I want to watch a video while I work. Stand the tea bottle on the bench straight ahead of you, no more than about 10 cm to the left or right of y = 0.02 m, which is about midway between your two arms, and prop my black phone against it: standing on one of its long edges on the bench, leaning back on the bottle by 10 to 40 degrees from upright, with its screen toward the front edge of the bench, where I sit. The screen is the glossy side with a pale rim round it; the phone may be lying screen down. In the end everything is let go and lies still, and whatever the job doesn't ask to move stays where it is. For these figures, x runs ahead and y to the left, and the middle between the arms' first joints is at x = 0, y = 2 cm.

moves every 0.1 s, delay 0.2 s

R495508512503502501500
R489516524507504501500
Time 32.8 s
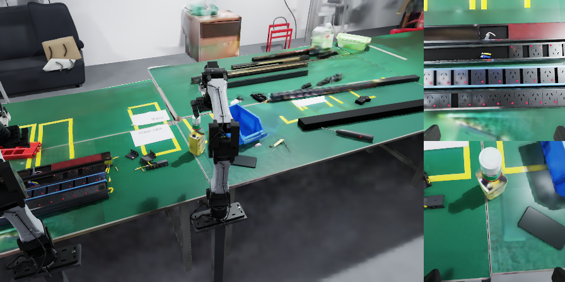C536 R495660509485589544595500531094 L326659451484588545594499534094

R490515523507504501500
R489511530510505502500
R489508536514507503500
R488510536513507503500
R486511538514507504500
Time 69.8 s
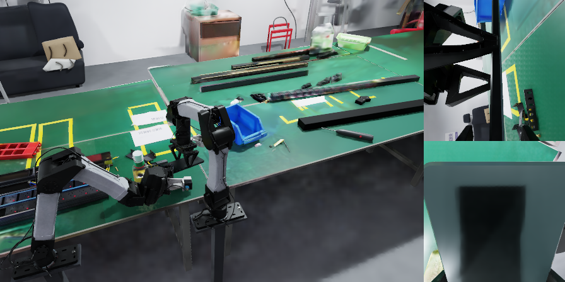C536 R470701481497597477566485426078 L459698468525523594497597478041

L503503508
L504502507
L503501504
L502500502
hold
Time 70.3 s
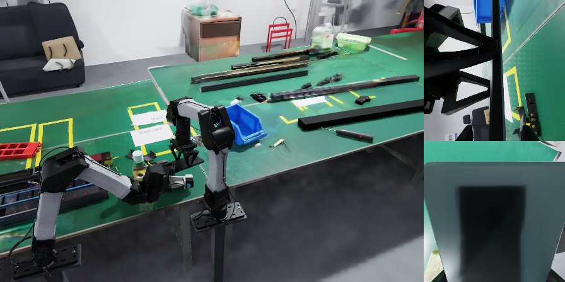C536 R470701481497597477566485426078 L460699472525523594496597478041

hold
hold
L501500500500500499460
L500500500500500499460
L500500500500500499482
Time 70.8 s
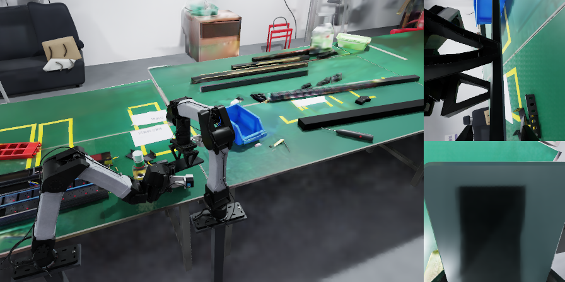C536 R470701481497597477566485426078 L460699472525523594496597478030

L500501499500500500493
L500501499500500500493
L500501499500500500493
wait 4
R500500500500500500518
R500500500500500500518
R500500500500500500517
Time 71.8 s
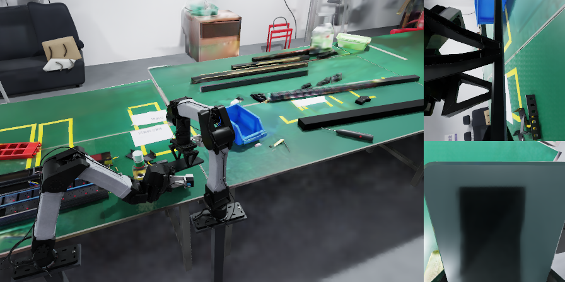C536 R470701481497597477566485426078 L460698472525522594497597478007

L499497500
L499493500
L499493500
R500485503503497503500 L499493500
R500471506506494505500 L499493501
R500466506507493506500 L499493501
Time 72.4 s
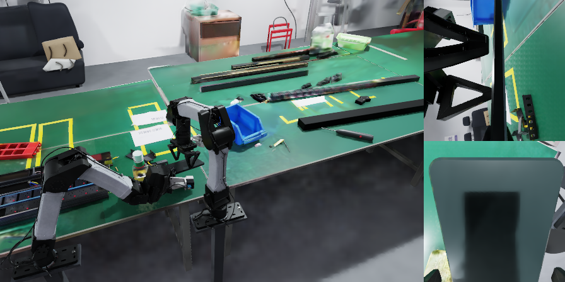C536 R470701481497597477566485427094 L460701472526524594495597477007

R502468499510491507500 L499493500
R503474491511488508500 L499493500
R502479486513486510500 L496494496496500495493
R500483485514484511500 L493495493490500491493
R498489484514483511500 L491497488484501488493
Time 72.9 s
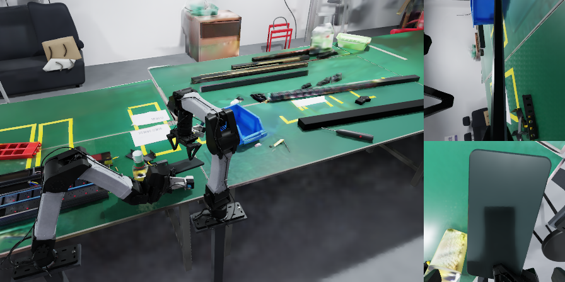C536 R470688481488599491573502432094 L460701472526524594495597477007

R495492486515483512500 L490499486480502485493
R493491489516483513500 L489506484477502485493
R492490490517483514500 L487513484474502486493
R490488491518483514500 L487516483473502486493
R489489492518483513500 L487516482472503486493
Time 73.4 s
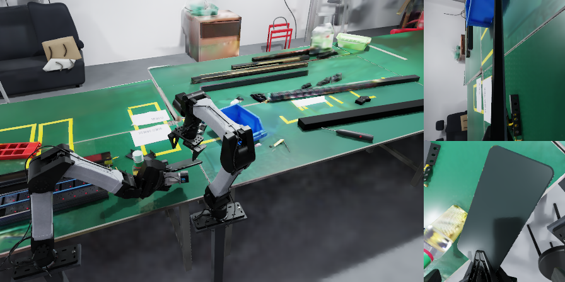C536 R472681472474596506583526450094 L457697468531535588510591461007

R488488492518482514500 L487515480472503486493
R488487493518483514500 L488513479473503485493
R488486493518483514500 L489512479473503485493
R487485492518482514500 L490512478473503485493
R487490498513487510500 L489511479472504485493
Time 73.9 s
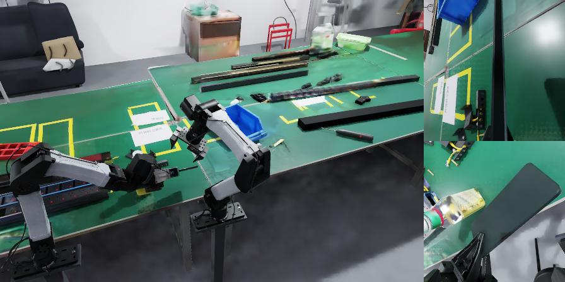C536 R472676465456588519584548475094 L452699462541552575524573436007

R487494504509491507500 L488510479472504485493
R488497508505495504500 L486510480472504485493
R489498509504497504500 L485509479473504485493
R490498509504498503500 L482509480473505484493
R490498509504498503500 L480509480472506484493
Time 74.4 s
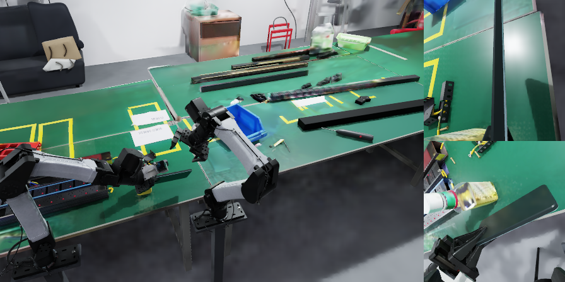C536 R471673461446581523582557490094 L445701458553563558535546418007

R491498508503498503500 L476507483472506484493
R493498506502499502500 L474506483473507483493
R496499504 L471506483473508483493
R498500502 L468506482472509482493
L469507483473510482493
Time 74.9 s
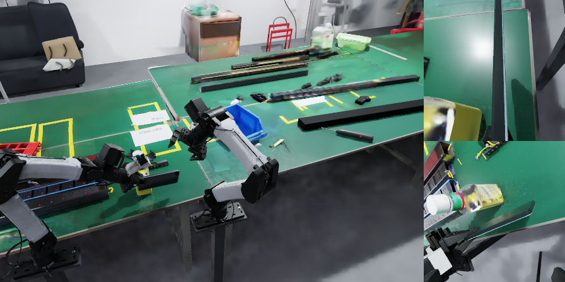C536 R469672463444579524580559494094 L433704457564565540542514410007

L472506481474511482493
L483505479479512485493
L493509480483513487493
L499516482485513489493
L501520484486512491493
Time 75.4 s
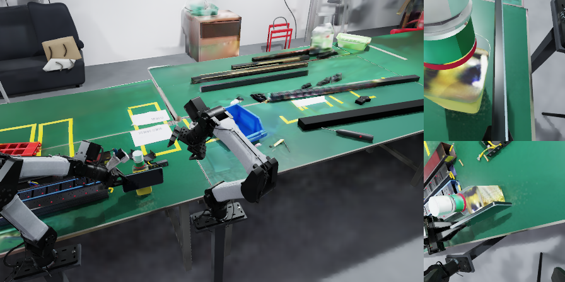C536 R469672464443579524580559494094 L417706459575561526544485411007

L500518486488509492493
L501513487490508492493
L502509488492508492493
L502508490493508492493
L502508490493507492493
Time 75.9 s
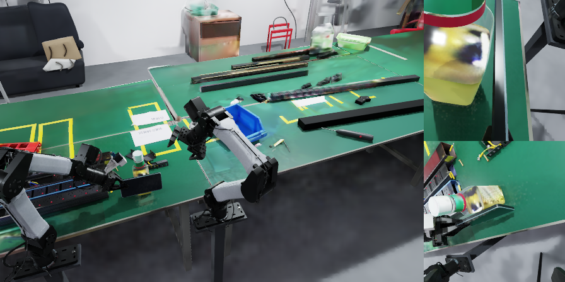C536 R469672464443579524580559494094 L415712458579559517539474412007

L502509490492507492493
L501509490492506493493
L502507490492506494493
L502505490493505495493
L502503490494505496493
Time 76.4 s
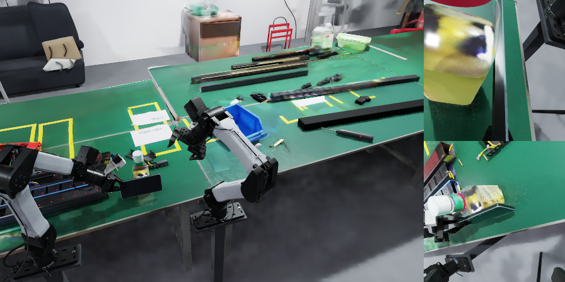C536 R469672464444579524580559494094 L414714458581556514535470411007

L503502490494504496493
L503502490494504496493
L503503490494504496493
L503502490494504496493
L503501491495504496493
L503498492496503496493
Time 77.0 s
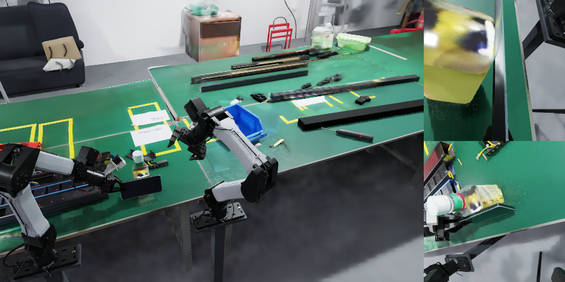C536 R469673463444579524581559494094 L414715458582556512534469411007

L502497495498502497493
L501497498
hold
hold
hold
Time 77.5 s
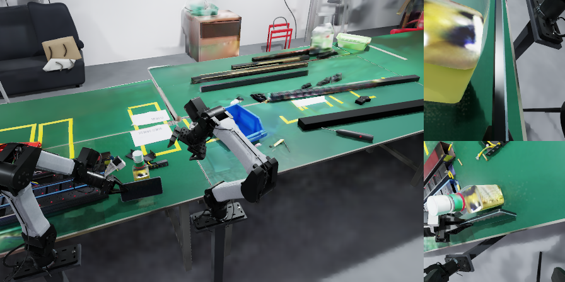C536 R469673463444579524581559494094 L415715456584554507531464412007

hold
L500502503
L499504505
L499504505
L500505507
L501504508
L501502508
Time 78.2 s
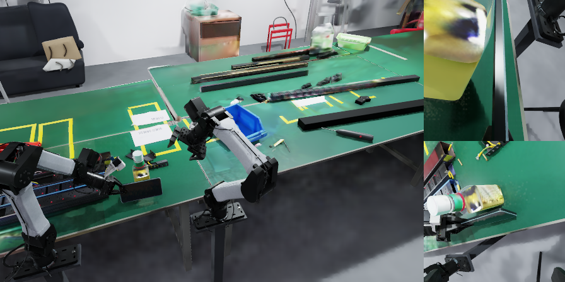C536 R469673463444579524581559494094 L414717456584554506531462413007

L501502509503500500493
L501501511504501500493
L501500510504501500493
L501502509504500499493
L501504508503500499493
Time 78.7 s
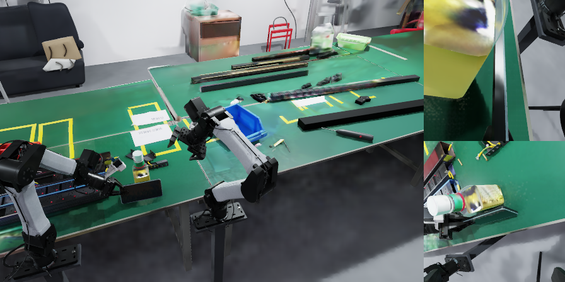C536 R469673463444579524581559494094 L414719457583555506531462413007

L501503507503500499493
L501506505
L501505506
L501504505
L500507504
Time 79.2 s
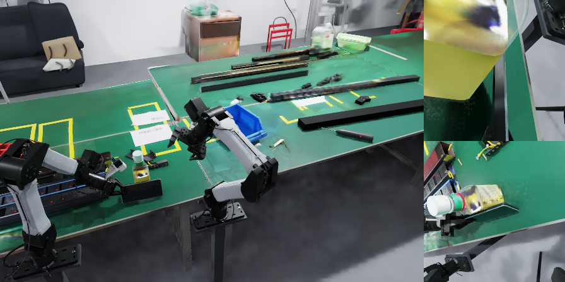C536 R469673463444579524581559494094 L414721458584554506531463412007

L500508504
L499507504
L499509504
L498512503
L498511503
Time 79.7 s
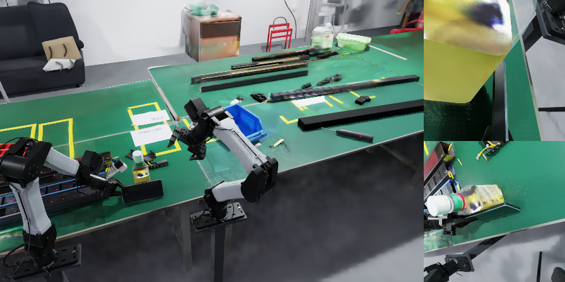C536 R469673463444579524581559494094 L415722459585553506529463412007

L497513503501498502493
L497514503501498503493
L497513502501498503493
L496515502501498503493
L500500500500500500493
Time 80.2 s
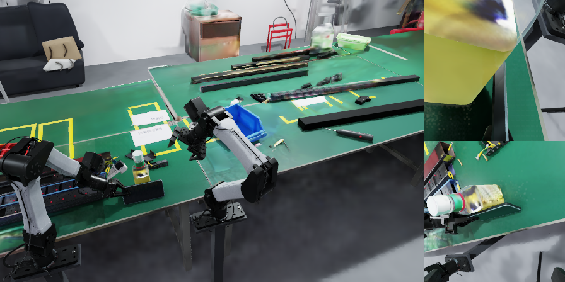C536 R469673463444579524581559494094 L415723459586551505528463411007

hold
hold
hold
L500501500500500501540
L500501500500500501540
L500501500500500501540
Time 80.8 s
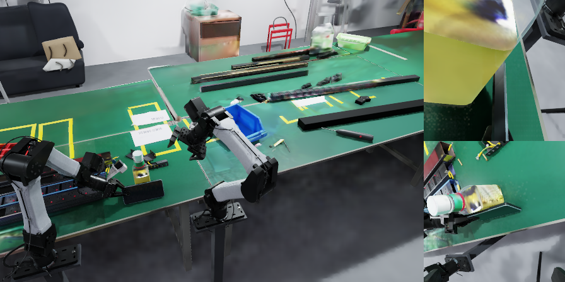C536 R469673463444579524581559494094 L415723459586550505527463411013

L499503500500499502535
L499503500500499502528
L498503500500499502512
L498503500
L498503500
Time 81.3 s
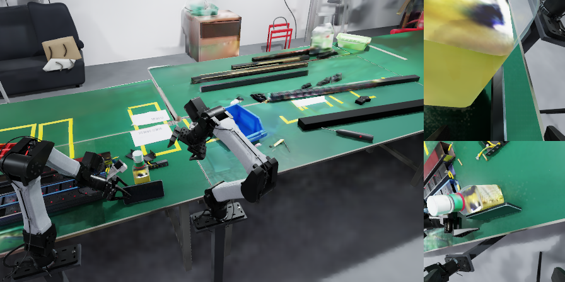C536 R469673463444579524581559494094 L416722459587550505526463411079

L498503500
L498502500
L499502500
L489495499
L479489498
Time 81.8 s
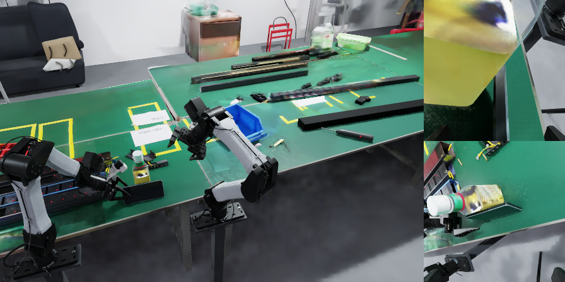C536 R469673463444579524581559494094 L415723460586551505527464411079

L469477497
L465467496
L464459493
L467456487496502498500
L474452482495504497500
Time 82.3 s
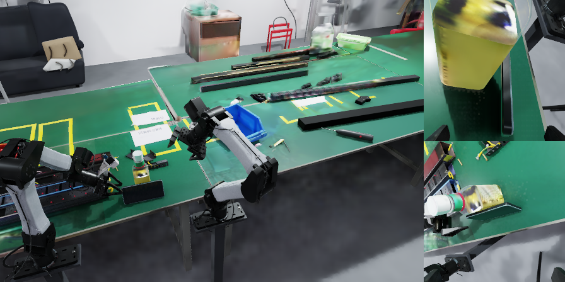C536 R469673463444579524581559494094 L405716461585553510531467411079

L476450481495504496500
L486464481495504495500
L496479483494504495500
L504491484494504495500
L504494490495502495500
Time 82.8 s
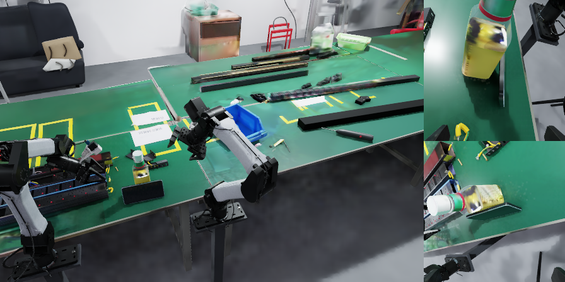C536 R469673463444579524581559494094 L394701461583554510531469410079

L504493495497501495500
L504493498498501495500
L504494499499501496500
L503496500499500497500
hold
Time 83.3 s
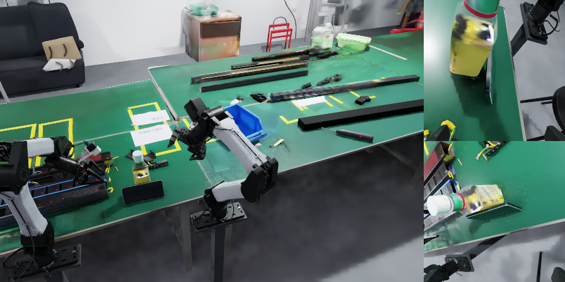C536 R469673463444579524581559494094 L394699458585552506528465411079

hold
hold
hold
L499502500
L499502500
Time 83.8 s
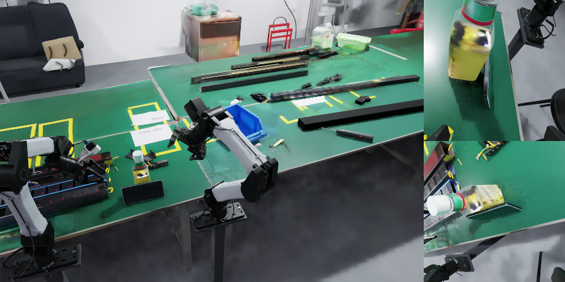C536 R469673463444579524581559494094 L395698458586550506527464411079

hold
hold
hold
hold
hold
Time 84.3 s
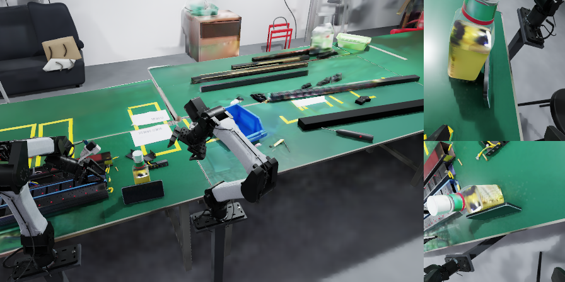C536 R469673463444579524581559494094 L395698458586550506527464411079

hold
hold
hold
hold
hold
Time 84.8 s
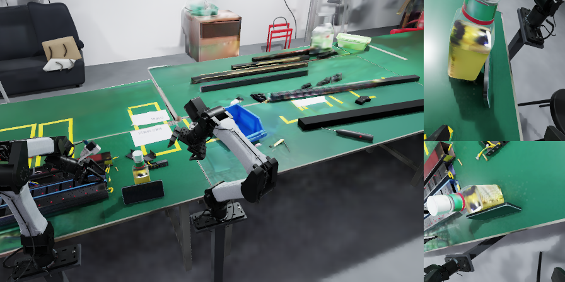C536 R469673463444579524581559494094 L395698458586550506527464411079

done
